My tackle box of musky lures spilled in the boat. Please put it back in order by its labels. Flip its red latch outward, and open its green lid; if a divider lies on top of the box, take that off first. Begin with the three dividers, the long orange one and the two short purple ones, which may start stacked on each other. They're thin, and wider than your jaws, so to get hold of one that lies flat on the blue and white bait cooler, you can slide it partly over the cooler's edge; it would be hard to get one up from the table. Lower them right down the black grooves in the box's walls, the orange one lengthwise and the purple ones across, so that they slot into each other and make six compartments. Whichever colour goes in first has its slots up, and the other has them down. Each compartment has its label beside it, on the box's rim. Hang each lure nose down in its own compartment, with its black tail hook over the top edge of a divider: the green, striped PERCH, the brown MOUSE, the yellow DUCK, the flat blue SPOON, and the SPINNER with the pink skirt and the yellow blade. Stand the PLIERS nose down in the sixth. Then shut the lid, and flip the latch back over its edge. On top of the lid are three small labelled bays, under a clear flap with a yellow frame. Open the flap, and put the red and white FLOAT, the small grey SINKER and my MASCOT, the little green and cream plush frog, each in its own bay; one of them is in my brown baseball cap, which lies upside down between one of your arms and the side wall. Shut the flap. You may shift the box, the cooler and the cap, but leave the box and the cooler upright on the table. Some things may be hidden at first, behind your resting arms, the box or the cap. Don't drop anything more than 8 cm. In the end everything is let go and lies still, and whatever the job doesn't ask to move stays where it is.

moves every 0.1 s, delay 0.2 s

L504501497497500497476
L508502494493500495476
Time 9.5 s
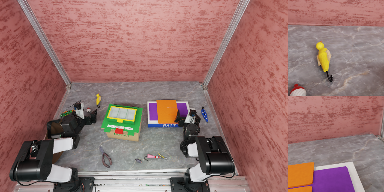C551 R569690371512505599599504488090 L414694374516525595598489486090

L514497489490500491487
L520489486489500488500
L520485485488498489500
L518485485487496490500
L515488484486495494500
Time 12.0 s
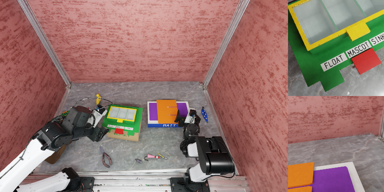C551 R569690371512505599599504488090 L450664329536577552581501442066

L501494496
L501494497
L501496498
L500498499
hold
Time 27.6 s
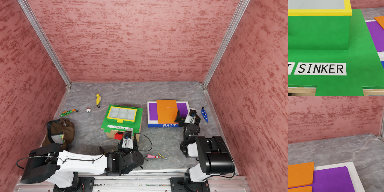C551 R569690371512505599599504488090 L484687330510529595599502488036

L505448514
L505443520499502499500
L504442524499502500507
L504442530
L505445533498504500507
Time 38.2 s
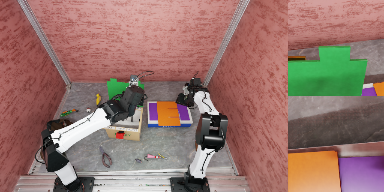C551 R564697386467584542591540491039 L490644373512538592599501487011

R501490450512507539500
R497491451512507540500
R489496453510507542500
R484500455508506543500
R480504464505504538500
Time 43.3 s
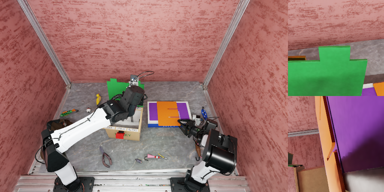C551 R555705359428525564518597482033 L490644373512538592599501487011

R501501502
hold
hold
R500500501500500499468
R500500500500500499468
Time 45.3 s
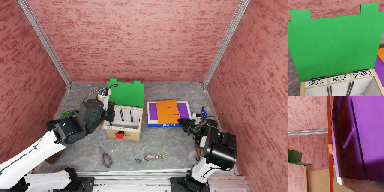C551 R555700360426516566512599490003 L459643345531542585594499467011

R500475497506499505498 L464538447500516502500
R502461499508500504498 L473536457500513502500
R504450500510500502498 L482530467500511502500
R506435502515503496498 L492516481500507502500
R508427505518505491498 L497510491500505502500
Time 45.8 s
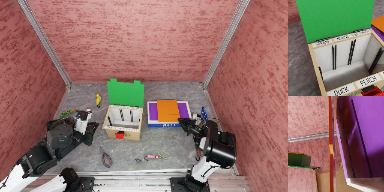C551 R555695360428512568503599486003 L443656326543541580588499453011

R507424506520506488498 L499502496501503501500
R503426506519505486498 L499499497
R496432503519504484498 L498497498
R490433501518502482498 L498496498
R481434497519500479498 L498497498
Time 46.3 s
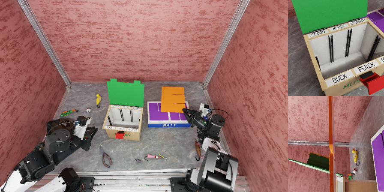C551 R557669363436506577516599506003 L443659324545543578586500450011

R476435495519498478498 L499499499
R470439492520496476498
R467443490520494475498
R463448489520491473498
R460451487520489472498
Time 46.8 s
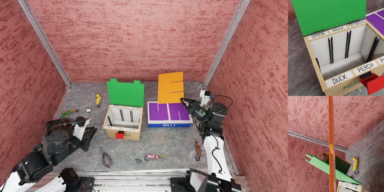C551 R547646362435507576538589524003 L443658324546542578586501449011

R456456486521486470498
R454462485521484469498
R452473487521481468498
R451481487520479468498
R449489487520475467498
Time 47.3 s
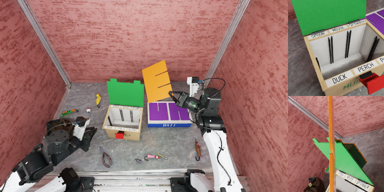C551 R528630358426518565558565549003 L443658324546542578586501449011

R447494487521472467498
R446502486522468467498
R447510486521465468498
R450521487519463469498
R453528489518462470498
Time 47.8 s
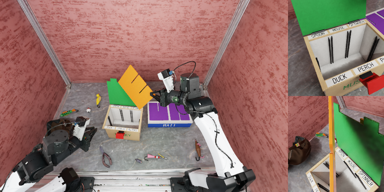C551 R505631354419543541555529579003 L443658324546542578586501449011

R464538494513463472498
R474544498510465474498
R488537504506473482498
R497528506504479488498
R500509503504486496498
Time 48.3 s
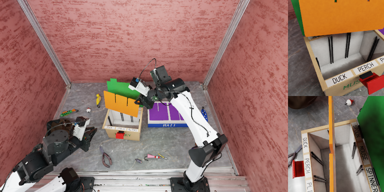C551 R490649355431572512523505597003 L443658324546542578586501449011

R498495501505491502498
R497491500504494505498
R496490501503496506498
R496490502502497506498
R495491502502497506498
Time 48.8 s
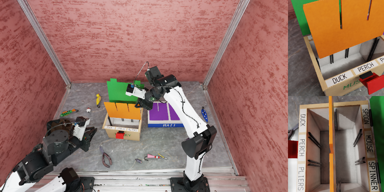C551 R491653354436577506512502599003 L443658324546542578586501449011

R495491501502498505498
R495491501501498505498
R495491502501499505498
R496492502501499505498
R497496502500500503498
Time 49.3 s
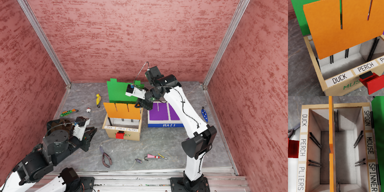C551 R490652354435575506510501599003 L443658324546542578586501449011

R498499502
hold
hold
hold
hold
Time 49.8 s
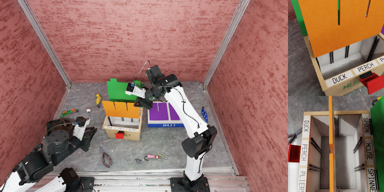C551 R490651355432573506509501600003 L443658324546542578586501449011

hold
R500501501501501500498
R501501501502501501498
R503502499502502501498
R506504495502502501498
R507499492503502501498
R509496491504502501498
R507495494503502501498
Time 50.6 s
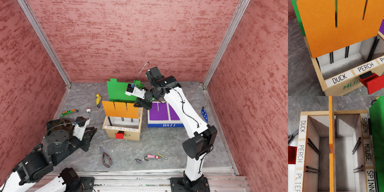C551 R490653355432573507510500599003 L443658324546542578586501449011

R505496497503502500498
R504496498
R505497498
R505498497
R505498497
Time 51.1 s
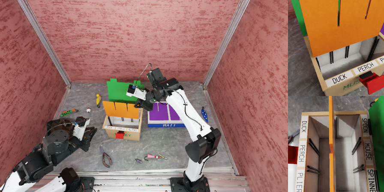C551 R490653354431572509511499599003 L443658324546542578586501449011

R504498499
R502500500
R501502501
R501502501
hold
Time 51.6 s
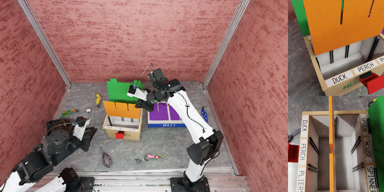C551 R491652353431572511512497599003 L443658324546542578586501449011

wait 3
R500499499500499501498
hold
R500499498
R499499498
R499499498
R499498498
R499498498
R499498498
R499498498
R499498498
R499499498
R499499498
R499499498
hold
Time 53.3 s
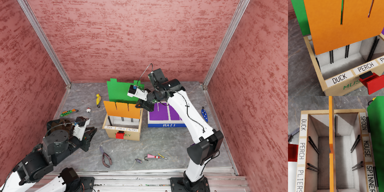C551 R492652353431572510512497599003 L443658324546542578586501449011

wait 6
R499502501
R499504502499499499498
R498508504498499499498
R497511505497499498498
R496515507496500498498
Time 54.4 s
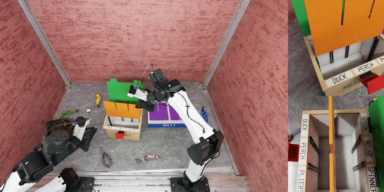C551 R492652353431572510511497599003 L443658324546542578586501449011

R495519508495500497498
R495520508494500497498
R496519508495500497498
R497515507496500498498
R498510505497500498498
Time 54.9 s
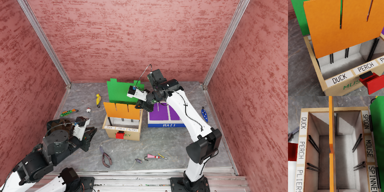C551 R491655354432573508511500599003 L443658324546542578586501449011

R498509504497500499498
R498509504497500499498
R498509504497500499498
R498509504497500499498
R498508504
R499505502
hold
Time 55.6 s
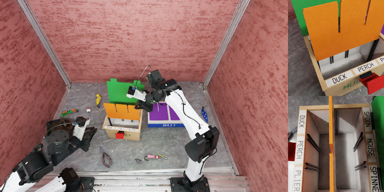C551 R490658355433574506511502599003 L443658324546542578586501449011

R500498499
R500497499
R500497499
R500497499
hold
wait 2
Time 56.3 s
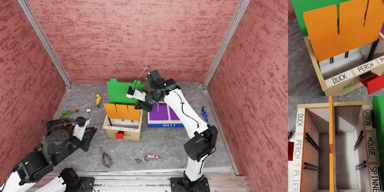C551 R490658355433574506511502599003 L443658324546542578586501449011

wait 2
R499503500501500500498
R499505501502500501498
R499512500503500501498
R500518498504500501498
R501520497506500502498
R502517498507500503498
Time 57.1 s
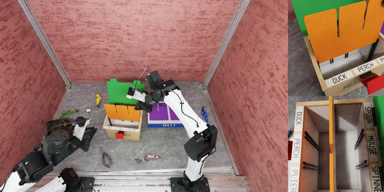C551 R490663356433574505511503599003 L443658324546542578586501449011

R501521499506500502498
R501527501505500501498
R500533501504500501498
R501535501504500501498
R501528500504500500498
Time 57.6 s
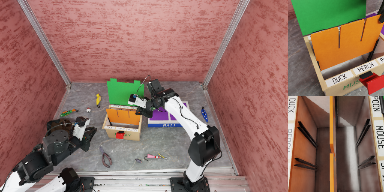C551 R491674355432573506511502599003 L443658324546542578586501449011

R502522499504501500498
R502511499504501499498
R502505499503501499498
R502500499503501499498
R502500499503501499498
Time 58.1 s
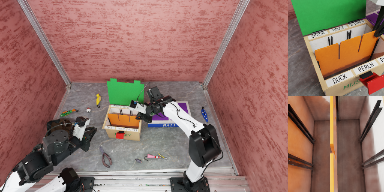C551 R491683354431572506510502599003 L443658324546542578586501449011

R503500499503501499498
R503500499503501499498
R502500499503501499498
R502500500
R502500500
R503500501
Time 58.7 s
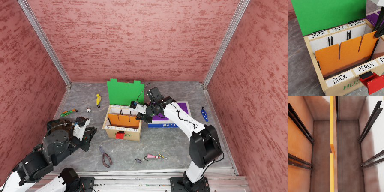C551 R491683354431572507510499600003 L443658324546542578586501449011

R502500501
R502500501
hold
R503500500500501499522
R503500499499501499522
R504492497498500499516
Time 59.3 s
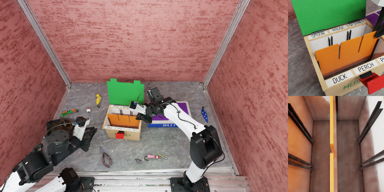C551 R491683354431572508510498599008 L443658324546542578586501449011

R505486496496500498500
R508475499497501497500
R510464504499502498500
R525475517501511494500
R540490527501520489500
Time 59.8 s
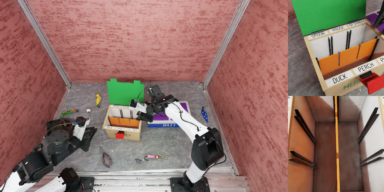C551 R492674354432572510511497599023 L443658324546542578586501449011

R555508535497532484500
R564517541495540482500
R567521544491547483500
R569523545488551484500
R567524548484555488500
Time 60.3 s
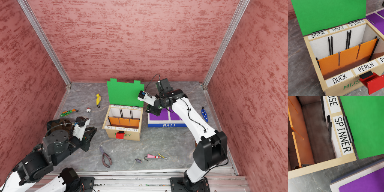C551 R511673365452582531544492589023 L443658324546542578586501449011

R565529552480558491500
R564533551479561495500
R565535547479562497500
R555530536483554499500
R545526528487545500500
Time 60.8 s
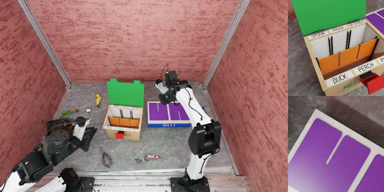C551 R536679385485592537591498541023 L443658324546542578586501449011

R527521512491529500500
R514516504493517499500
R507514500494509499500
R504513502495505499500
R503513503496503499500
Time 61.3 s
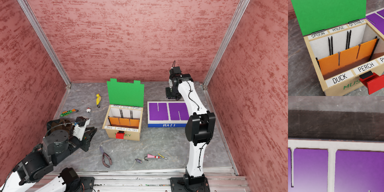C551 R546682391497594533600501506023 L443658324546542578586501449011

R503514504496503499500
R503513503496502499500
R502509502497501499500
R502503501
R502498500
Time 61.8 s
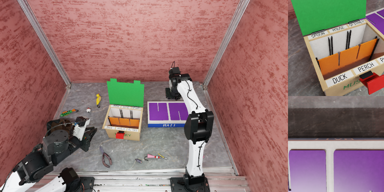C551 R547686392499596529600500504023 L443658324546542578586501449011

R501498500
hold
hold
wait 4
R496501503502500500512
R492503506502500500512
